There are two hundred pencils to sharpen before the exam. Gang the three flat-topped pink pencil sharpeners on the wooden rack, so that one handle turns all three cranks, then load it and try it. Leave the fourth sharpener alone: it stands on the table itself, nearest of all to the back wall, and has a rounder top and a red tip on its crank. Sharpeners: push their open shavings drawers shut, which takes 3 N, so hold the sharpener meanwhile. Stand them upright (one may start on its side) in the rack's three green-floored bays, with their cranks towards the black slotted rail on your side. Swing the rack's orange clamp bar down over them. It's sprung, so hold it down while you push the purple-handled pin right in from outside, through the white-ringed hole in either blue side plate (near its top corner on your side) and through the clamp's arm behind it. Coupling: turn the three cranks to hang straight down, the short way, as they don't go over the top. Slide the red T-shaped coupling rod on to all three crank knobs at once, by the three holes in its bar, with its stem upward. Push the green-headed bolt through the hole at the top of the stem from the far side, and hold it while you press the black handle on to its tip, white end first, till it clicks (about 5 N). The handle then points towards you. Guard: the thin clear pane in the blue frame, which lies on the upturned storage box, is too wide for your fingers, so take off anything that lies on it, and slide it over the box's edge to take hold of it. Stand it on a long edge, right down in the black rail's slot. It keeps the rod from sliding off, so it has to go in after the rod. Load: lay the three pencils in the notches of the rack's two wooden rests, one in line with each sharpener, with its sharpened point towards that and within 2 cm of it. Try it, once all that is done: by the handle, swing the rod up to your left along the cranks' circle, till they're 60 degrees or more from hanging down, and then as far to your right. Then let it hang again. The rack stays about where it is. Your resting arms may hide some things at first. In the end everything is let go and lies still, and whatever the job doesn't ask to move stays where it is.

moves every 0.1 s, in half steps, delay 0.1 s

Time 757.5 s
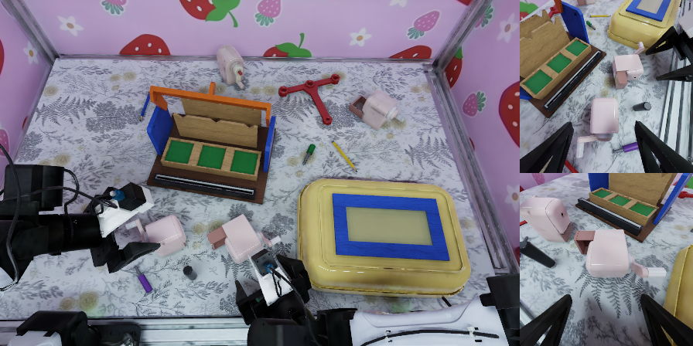C561 R504663284460554574587497550090 L452647299568567531540502408079

R512512507
R514510507
R514512507
R516512506
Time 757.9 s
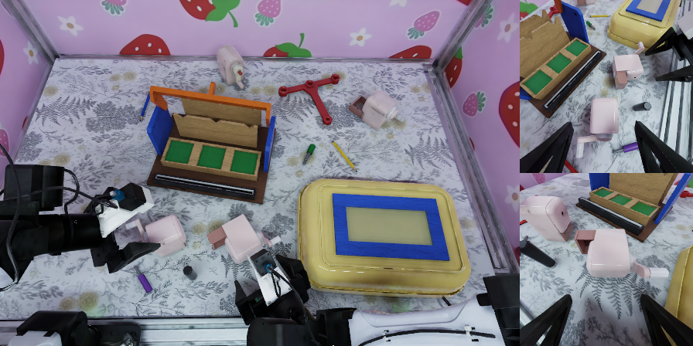C561 R504664284460555573587497550090 L452647299568567531540502408079

R512508505
R505504503
hold
hold
